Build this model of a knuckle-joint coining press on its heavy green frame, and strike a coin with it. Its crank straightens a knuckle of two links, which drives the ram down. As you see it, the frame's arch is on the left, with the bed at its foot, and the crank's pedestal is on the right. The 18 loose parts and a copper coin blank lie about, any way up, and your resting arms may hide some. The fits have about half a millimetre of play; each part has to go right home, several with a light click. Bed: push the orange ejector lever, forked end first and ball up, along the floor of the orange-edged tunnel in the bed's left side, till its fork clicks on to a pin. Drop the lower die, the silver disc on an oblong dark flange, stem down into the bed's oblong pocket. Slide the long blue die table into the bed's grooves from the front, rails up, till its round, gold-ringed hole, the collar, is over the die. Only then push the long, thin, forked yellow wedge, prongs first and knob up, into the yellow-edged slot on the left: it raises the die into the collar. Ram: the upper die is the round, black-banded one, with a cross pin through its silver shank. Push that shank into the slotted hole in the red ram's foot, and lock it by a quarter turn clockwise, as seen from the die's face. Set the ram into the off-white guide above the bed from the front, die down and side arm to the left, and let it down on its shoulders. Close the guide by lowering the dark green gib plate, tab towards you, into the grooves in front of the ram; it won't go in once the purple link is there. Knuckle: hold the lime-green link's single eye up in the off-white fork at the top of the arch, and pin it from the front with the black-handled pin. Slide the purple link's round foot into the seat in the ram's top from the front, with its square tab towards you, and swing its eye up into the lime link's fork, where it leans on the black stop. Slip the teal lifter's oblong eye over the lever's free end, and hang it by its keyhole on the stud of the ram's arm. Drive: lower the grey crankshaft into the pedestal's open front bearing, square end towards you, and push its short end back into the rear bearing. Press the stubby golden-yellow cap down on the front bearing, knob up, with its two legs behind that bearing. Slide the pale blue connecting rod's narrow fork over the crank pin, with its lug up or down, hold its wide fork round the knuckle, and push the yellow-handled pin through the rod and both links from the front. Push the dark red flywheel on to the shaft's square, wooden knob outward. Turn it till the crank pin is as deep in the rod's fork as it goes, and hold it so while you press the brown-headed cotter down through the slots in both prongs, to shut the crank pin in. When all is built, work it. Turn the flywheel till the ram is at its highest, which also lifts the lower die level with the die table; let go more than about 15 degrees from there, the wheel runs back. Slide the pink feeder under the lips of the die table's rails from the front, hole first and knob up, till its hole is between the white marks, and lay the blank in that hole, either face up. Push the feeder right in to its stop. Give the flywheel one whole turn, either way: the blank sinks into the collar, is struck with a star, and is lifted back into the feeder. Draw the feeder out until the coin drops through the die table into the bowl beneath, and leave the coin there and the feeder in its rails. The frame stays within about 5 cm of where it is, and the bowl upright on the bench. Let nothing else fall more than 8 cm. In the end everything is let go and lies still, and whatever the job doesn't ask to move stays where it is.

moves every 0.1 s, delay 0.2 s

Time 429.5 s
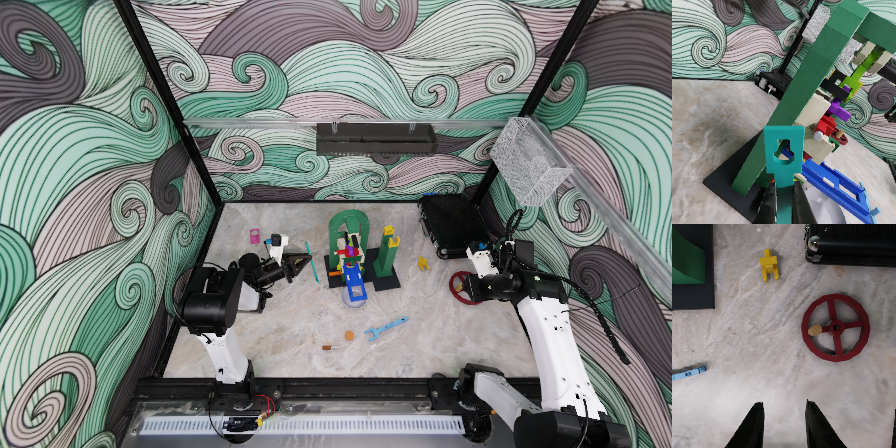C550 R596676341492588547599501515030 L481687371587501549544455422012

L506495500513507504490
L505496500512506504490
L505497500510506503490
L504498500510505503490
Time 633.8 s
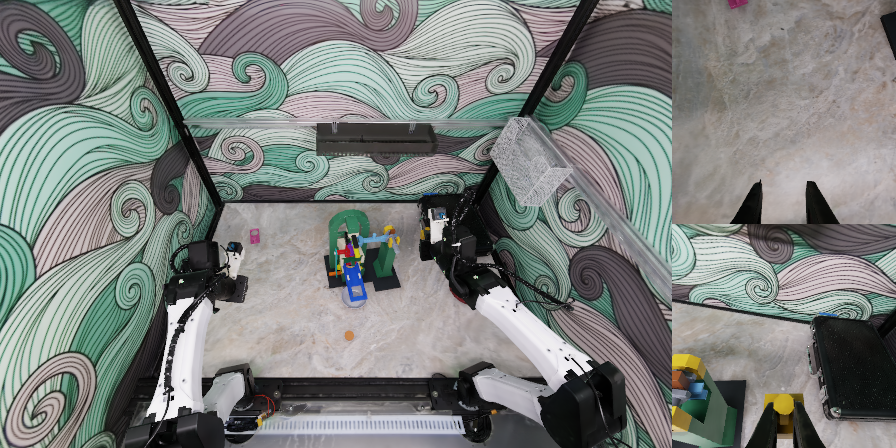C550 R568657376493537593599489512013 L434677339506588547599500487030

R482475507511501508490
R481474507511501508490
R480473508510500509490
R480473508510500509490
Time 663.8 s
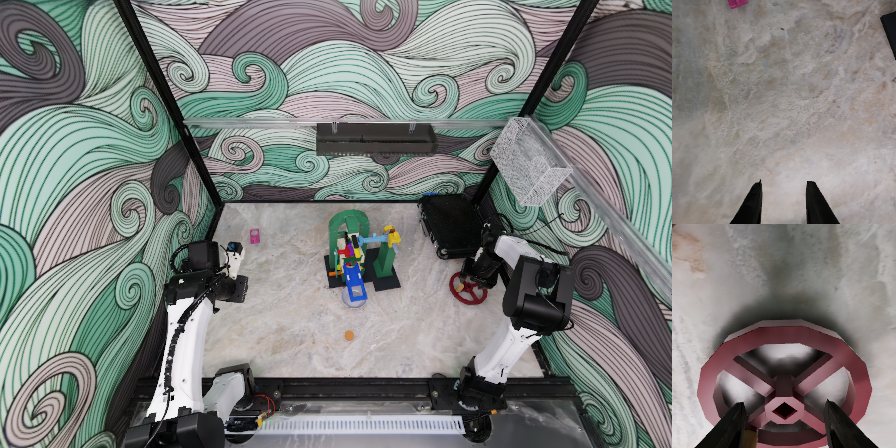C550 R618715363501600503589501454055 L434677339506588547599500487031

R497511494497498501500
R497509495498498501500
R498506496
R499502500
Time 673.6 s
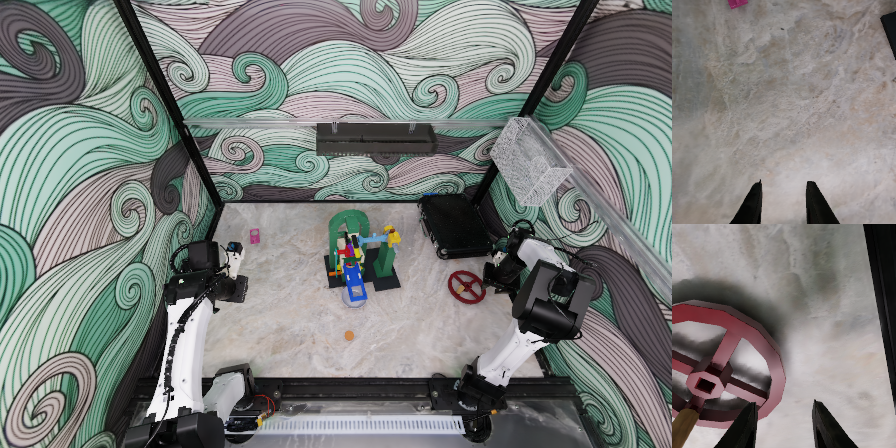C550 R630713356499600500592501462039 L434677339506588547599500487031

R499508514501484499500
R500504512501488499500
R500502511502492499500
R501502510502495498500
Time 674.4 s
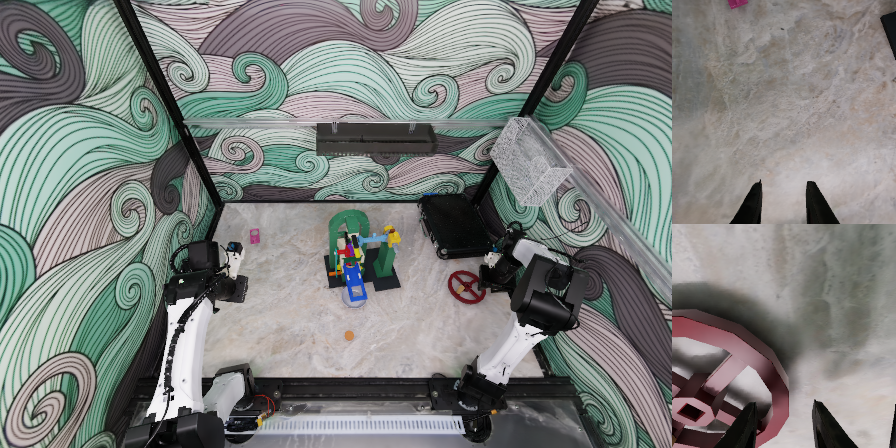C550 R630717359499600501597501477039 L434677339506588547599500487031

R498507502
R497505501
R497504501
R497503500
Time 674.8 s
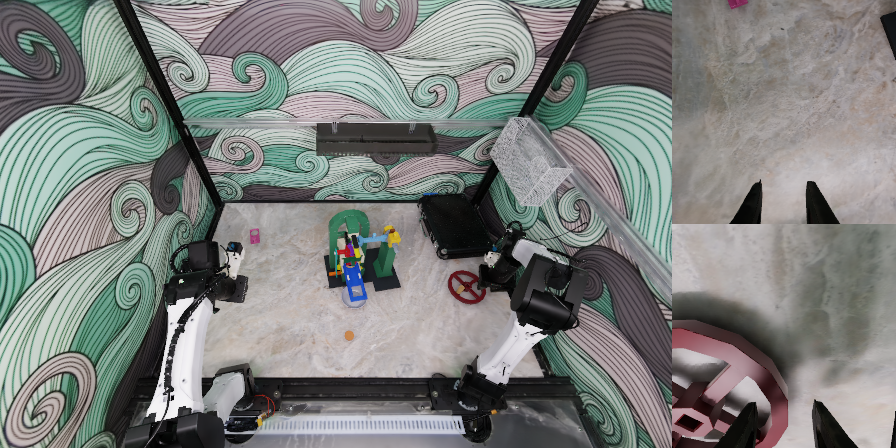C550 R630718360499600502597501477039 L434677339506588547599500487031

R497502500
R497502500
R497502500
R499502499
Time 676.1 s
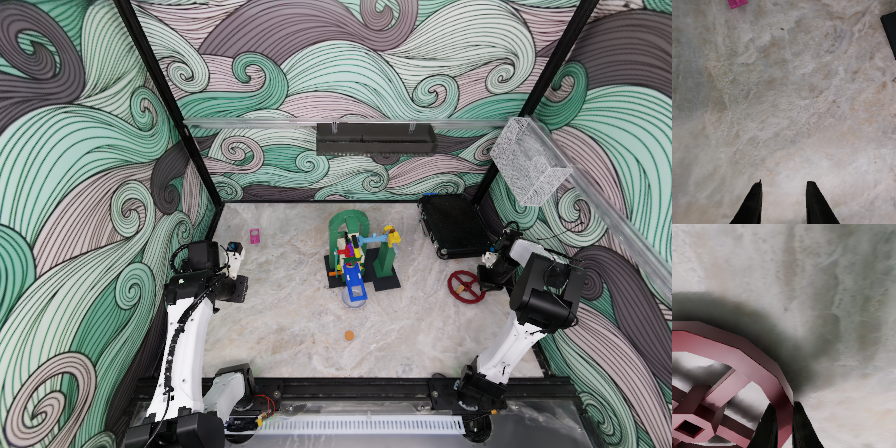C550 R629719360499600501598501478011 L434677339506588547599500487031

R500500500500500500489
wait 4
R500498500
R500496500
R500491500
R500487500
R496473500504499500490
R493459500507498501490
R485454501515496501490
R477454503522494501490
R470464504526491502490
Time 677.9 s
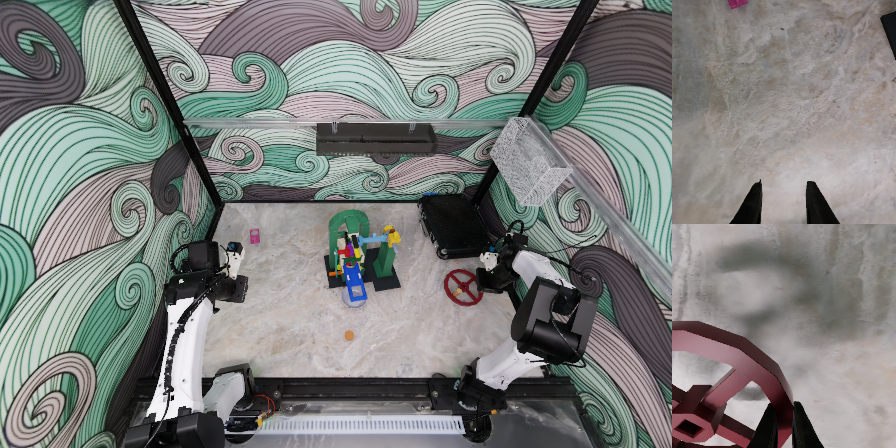C550 R619709355497598520599505488011 L434677339506588547599500487031

R476467527534487499490
R476463529535486499490
R475461528535486498490
R474458528534485498490
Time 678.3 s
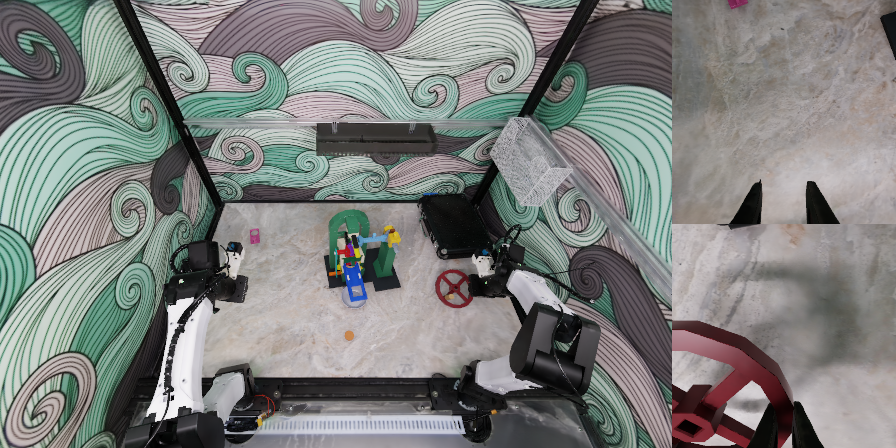C550 R612707355494591541600507500011 L434677339506588547599500487031

R473455527534485498490
R473451525535485497490
R472450523535485497490
R470448519535486497490
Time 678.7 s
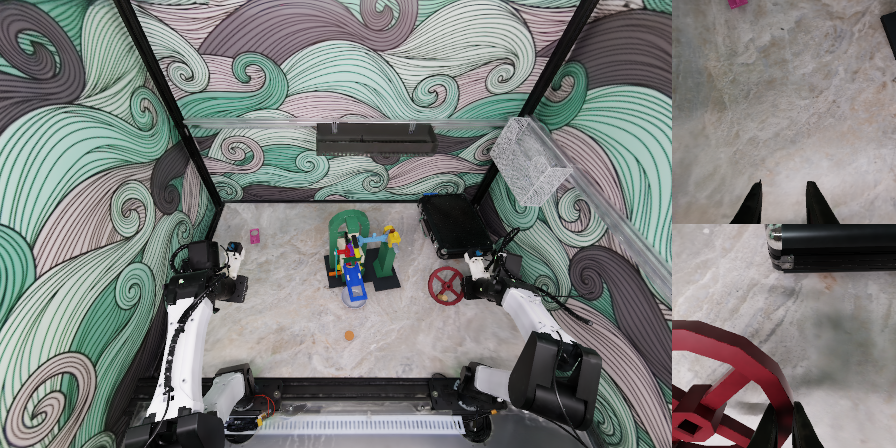C550 R604702358489580559599503514011 L434677339506588547599500487031

R469447517536486497490
R466446512537487497490
R465445510537488497490
R463444509538490498490
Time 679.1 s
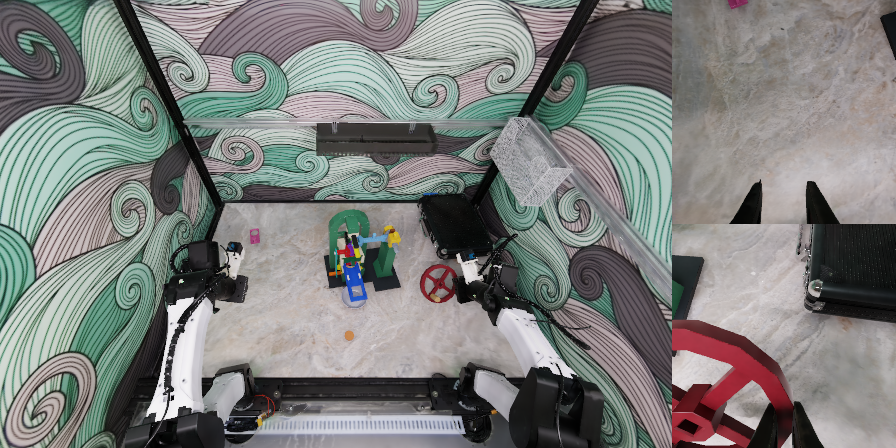C550 R595696357483565574596495526011 L434677339506588547599500487031

R462442509538493499490
R462439510539497500490
R463434511539502501490
R467428512539506504490
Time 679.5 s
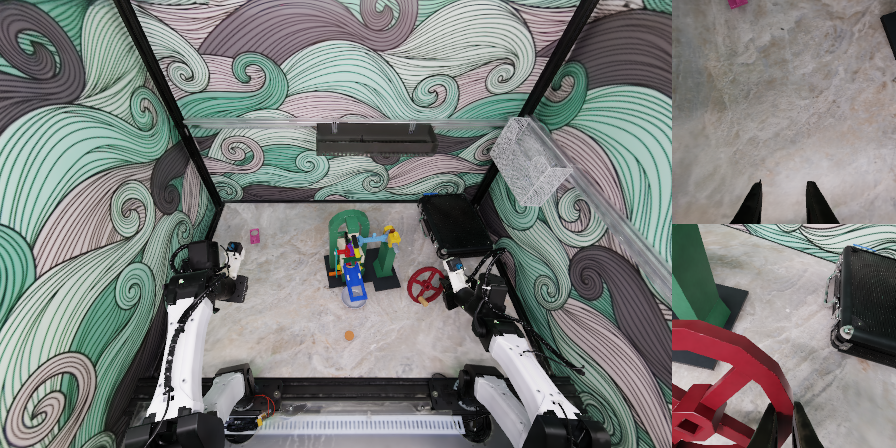C550 R581691355474546585591483537011 L434677339506588547599500487031

R471423512538510508490
R477422511536512513490
R482424511533514516490
R493433512528513517490
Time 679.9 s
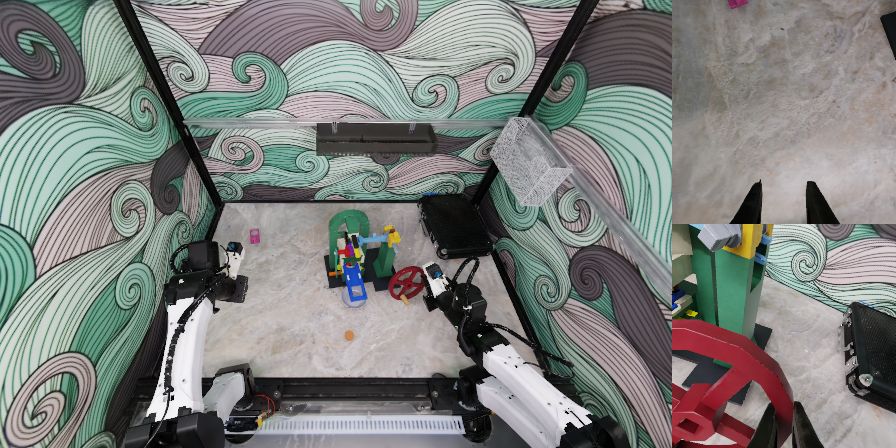C550 R566683355471528592589471536011 L434677339506588547599500487031

R501440512523512516490
R505444512521510516490
R503447511519507515490
R499448509518504515490
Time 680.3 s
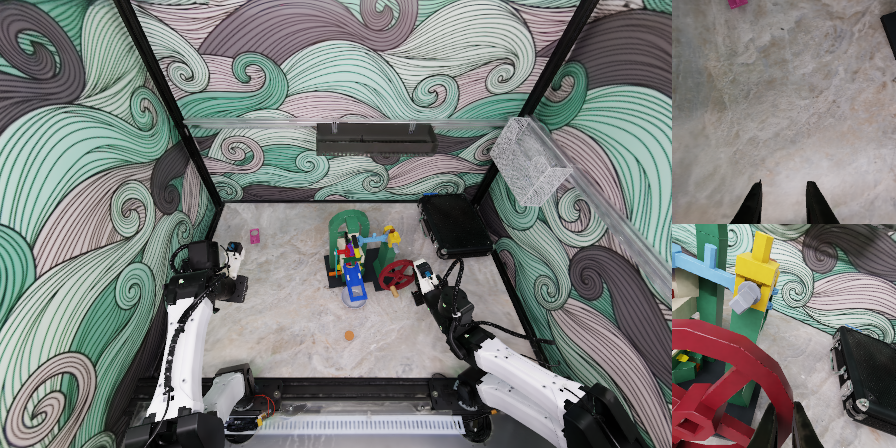C550 R563679358478518596592470526011 L434677339506588547599500487031

R499448506517503515490
R499448504517502514490
R499448504517502514490
R499449504516501514490
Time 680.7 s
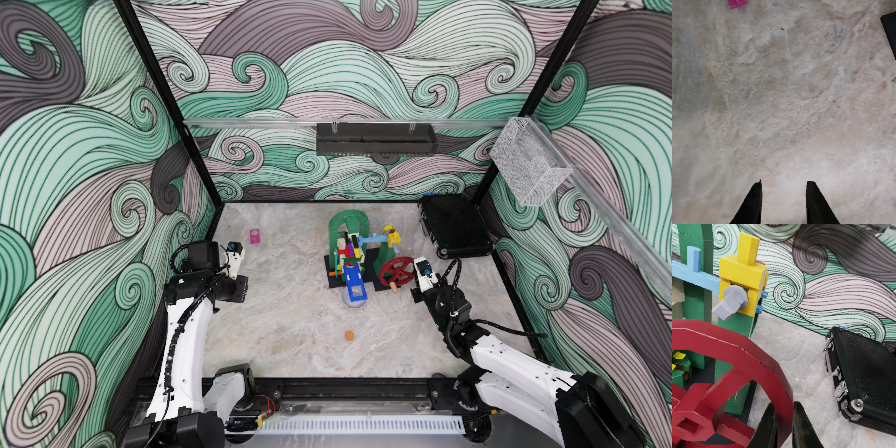C550 R562678359480516597592470524011 L434677339506588547599500487031

R499451504516501513490
R499453503515501512490
R500460502513501510490
R500471500510500507490
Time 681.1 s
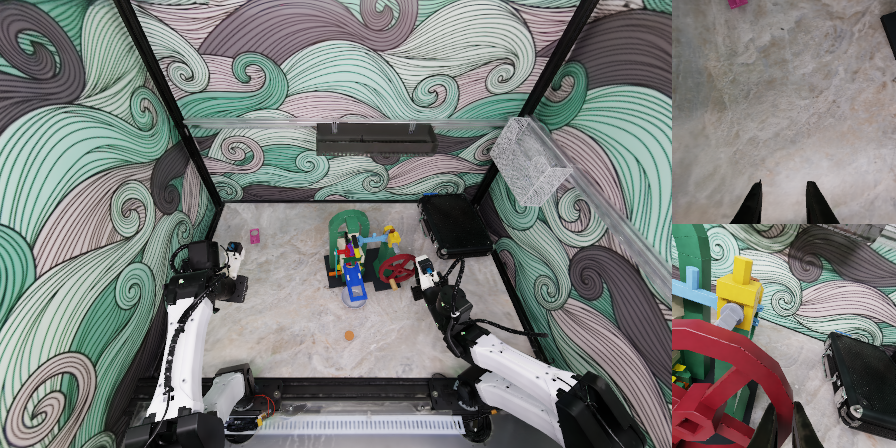C550 R562673360481510598594474521011 L434677339506588547599500487031

R500484500506500504490
R500494500503500502490
hold
R500502500
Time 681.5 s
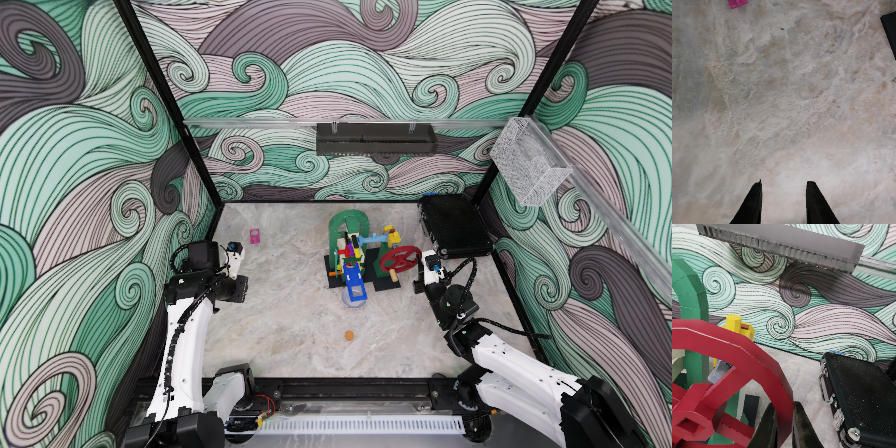C550 R562665360481499598596479518011 L434677339506588547599500487031

R499505500
R499506500
R499505500
R500505500
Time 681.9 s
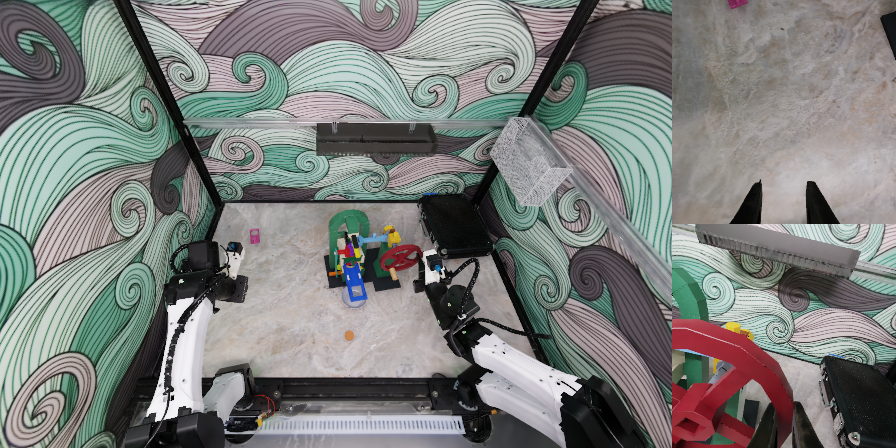C550 R562665360481498598596479518011 L434677339506588547599500487031

R501504500
R500504500
R500504500
R501503500
R501503500
R501502500
R501502500
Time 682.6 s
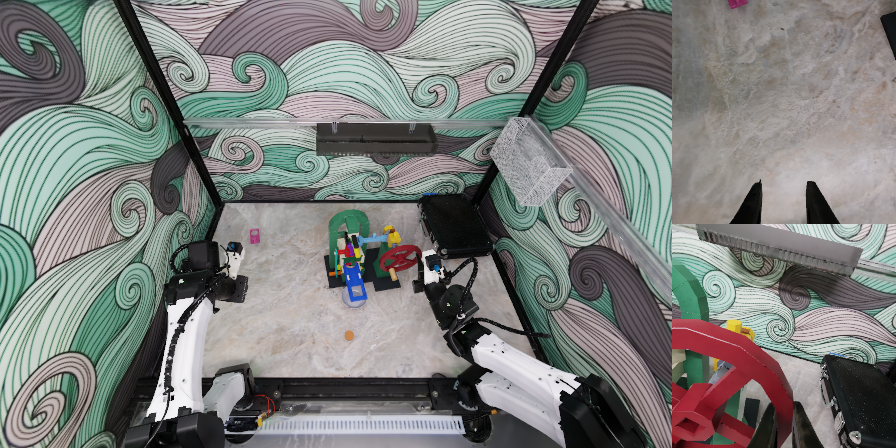C550 R562665360481499598596479518011 L434677339506588547599500487031

R501503502
R501504505499500501490
R501504506
R500502508500500503490
R500498508501500505490
R498495507502499505490
R498492505503499504490
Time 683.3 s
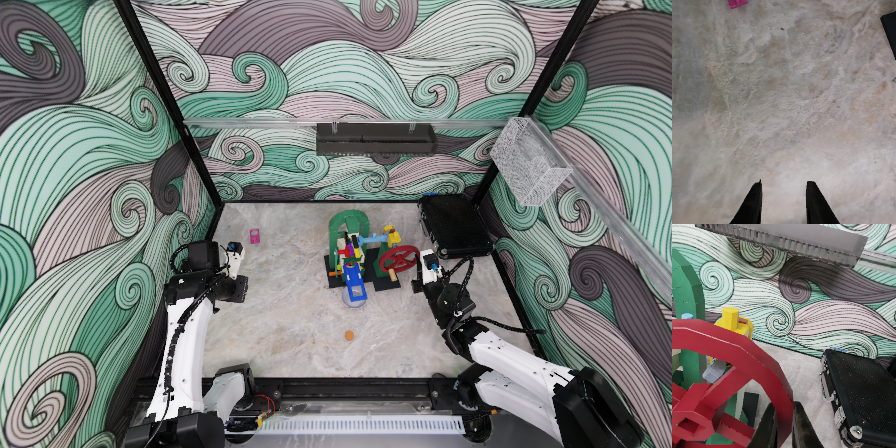C550 R562669362482502598596479518011 L434677339506588547599500487031

R499489503504499504490
R499488502504499504490
R499489502503499503490
R499491502503499503490
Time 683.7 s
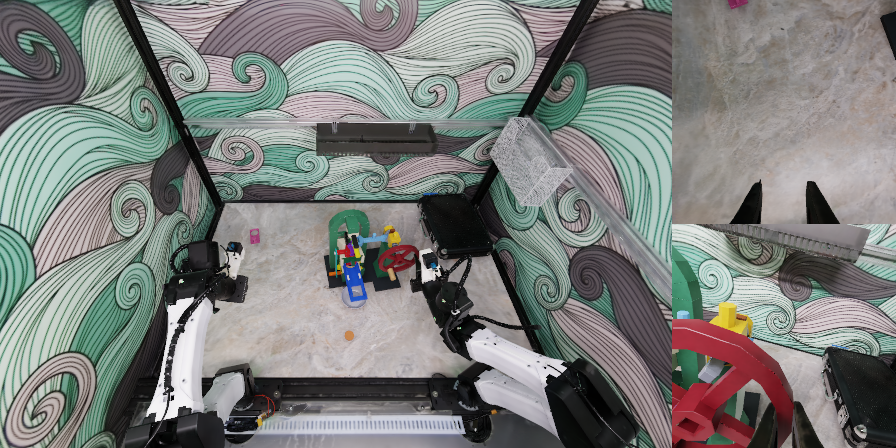C550 R562669363482502598596481518011 L434677339506588547599500487031

R499492502502499502490
R499493501
R499494501
R499495501
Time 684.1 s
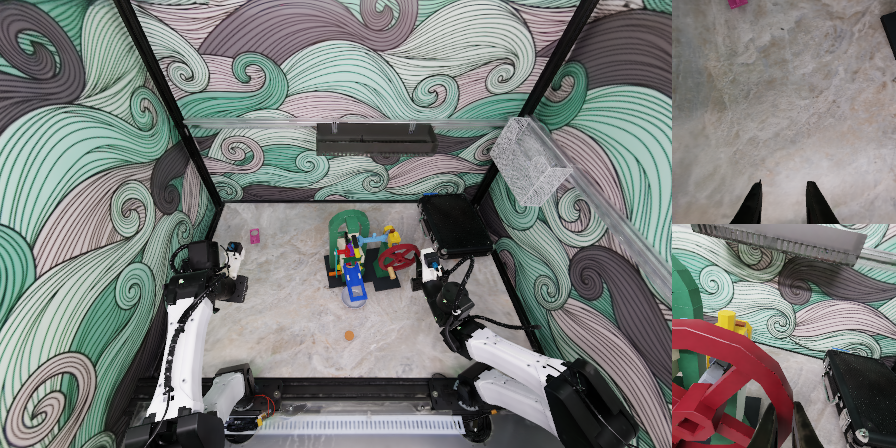C550 R562668363481500598597482518011 L434677339506588547599500487031

R500497501
hold
hold
hold
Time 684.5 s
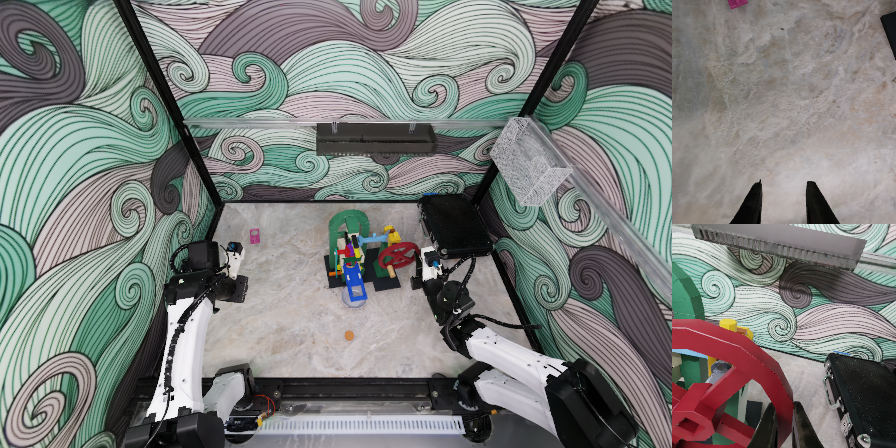C550 R562667364481499598597483519011 L434677339506588547599500487031

hold
R500500501
R500500502
R499500503
R499501503
R499502504
R499502504
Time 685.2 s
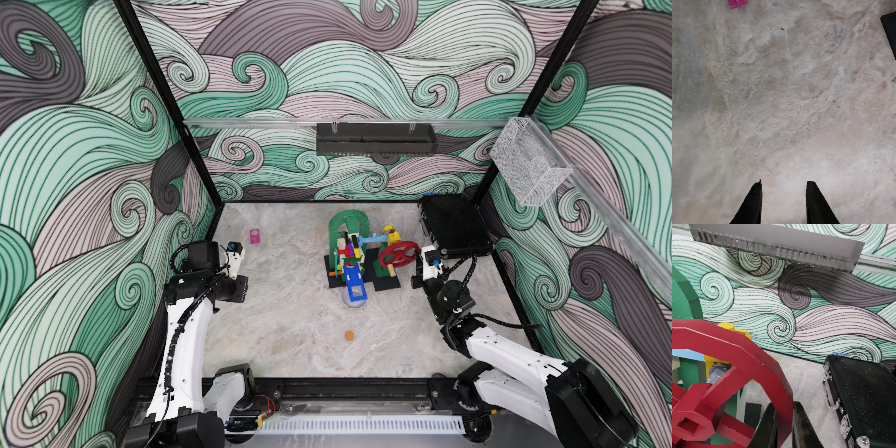C550 R562666364481499598597483518011 L434677339506588547599500487031

R499502505
R498501504
R499501503
R499501502
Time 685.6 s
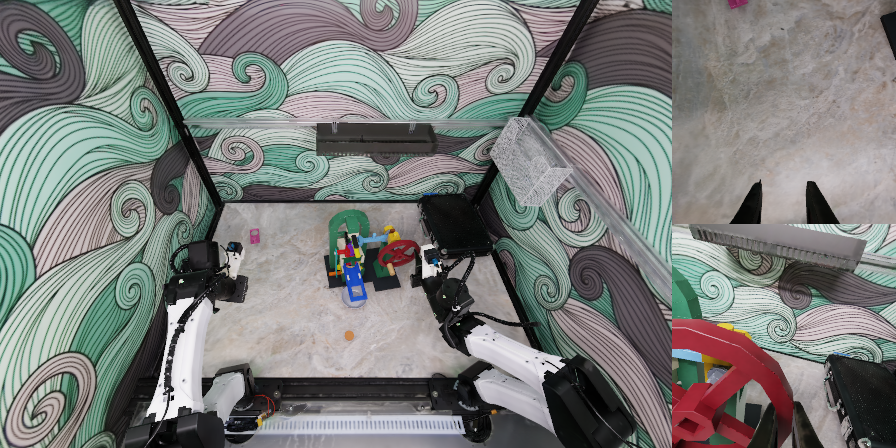C550 R561666365481499598597483519011 L434677339506588547599500487031

R500502501
hold
hold
hold
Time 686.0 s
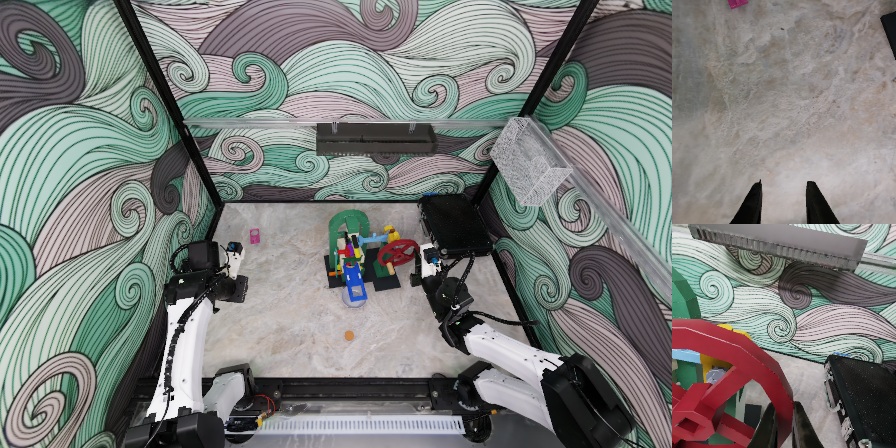C550 R561666366481499598597483519011 L434677339506588547599500487031

hold
hold
hold
R499501502500500500505
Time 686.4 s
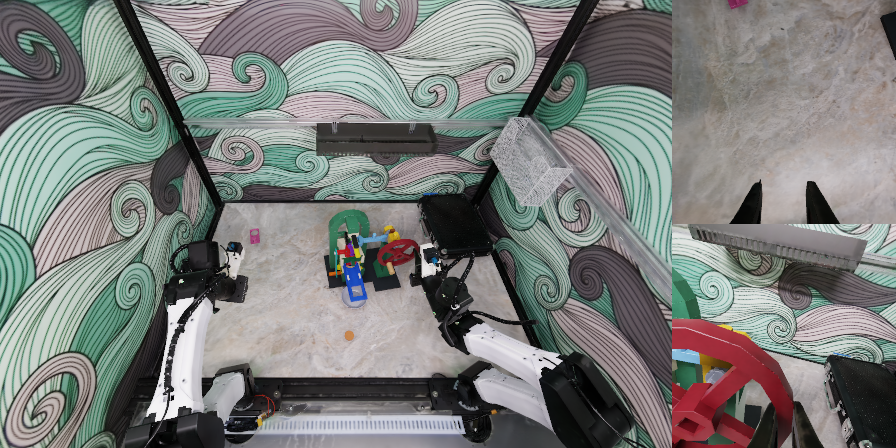C550 R561666366481499598597483519011 L434677339506588547599500487031

R499501504
R499501506
R499501507
R498501508
R498501508
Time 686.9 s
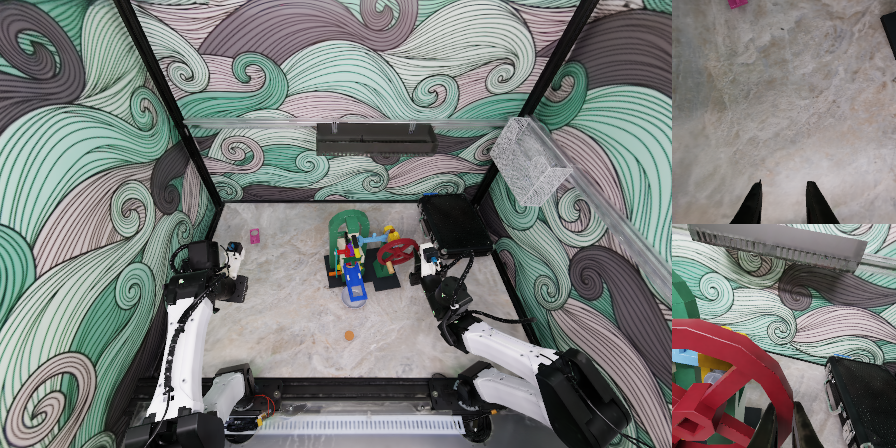C550 R561666367481498598597483518011 L434677339506588547599500487031

R498501508
R499501507
R500501506
R502500504499501499500
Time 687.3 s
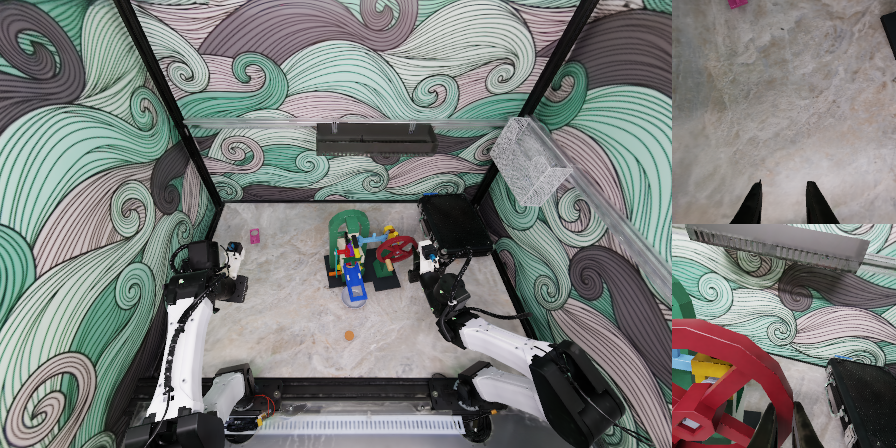C550 R561666369481498598597483518011 L434677339506588547599500487031

R503499504500502500500
R504499504
R505498504500504500500
R506498503500504500500
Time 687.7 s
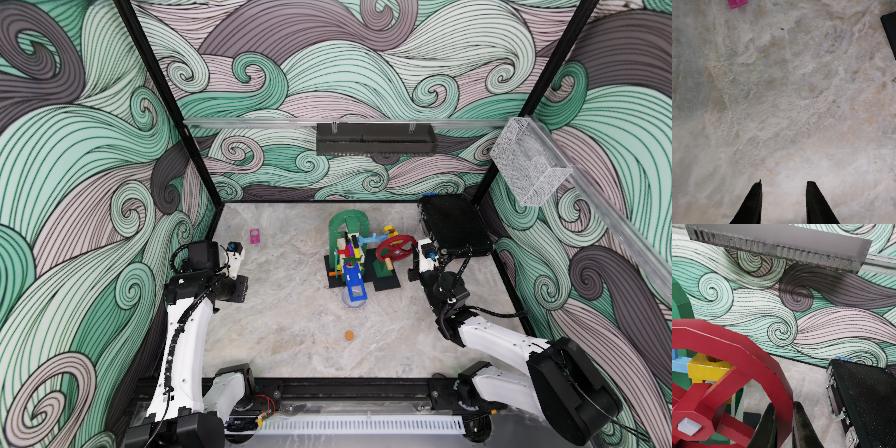C550 R561666370481498598597483519011 L434677339506588547599500487031

R506498503500504500500
R506498503500504500500
R506498503500504500500
R506498503500504500500
R506498503500504500500
R506498503500504500500
R506498503500504500500
R506498503500504500500
R505498502500504500500
R505498502500503500500
R505498502500503500500
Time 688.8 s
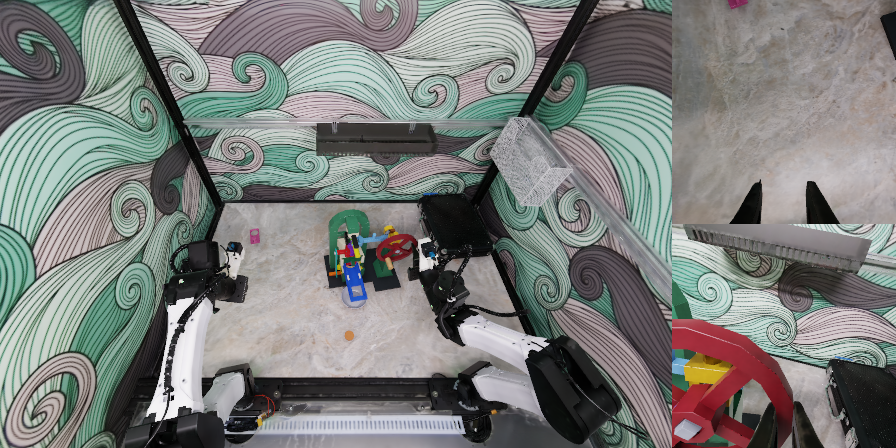C550 R561666371481498598597483519011 L434677339506588547599500487031

R505498502500503500500
R505498502500503500500
R505498502500503500500
R505498502500503500500
R505498502500503500500
R505498502500503500500
R503500501500502500500
R501501500500500500500
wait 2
R501501500500500500520
R501501500500500500520
R500502499500500500513
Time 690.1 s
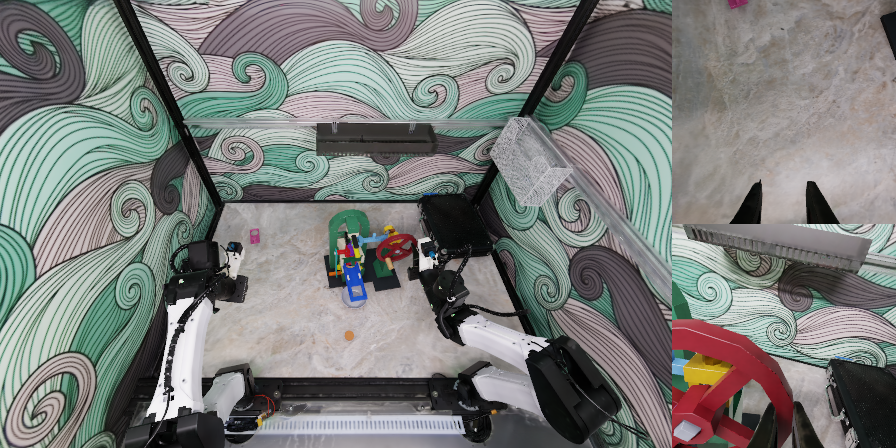C550 R561666371481498598597483518017 L434677339506588547599500487031

R497509497498498499500
R497509497498498499500
R497509497498498499500
R497509497498498499500
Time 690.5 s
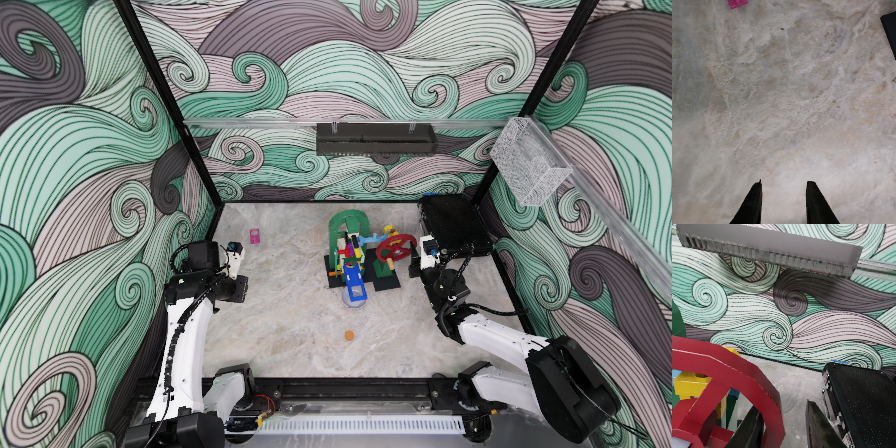C550 R562664371483496598597484516030 L434677339506588547599500487031

R497508497498498499500
R497508498497498499500
R497507498497499498500
R498507498497499498500
R498507499497499498500
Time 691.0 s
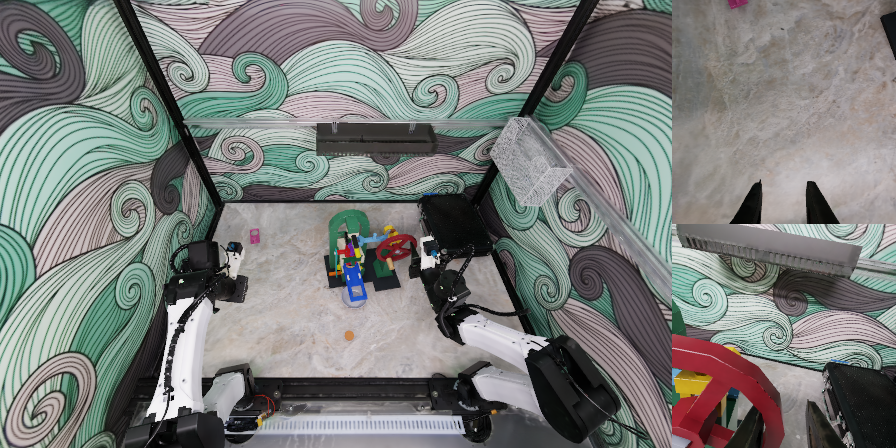C550 R562665371483496598597484516030 L434677339506588547599500487031

R499507499498499498500
R499505499
R500504500
R499501500
hold
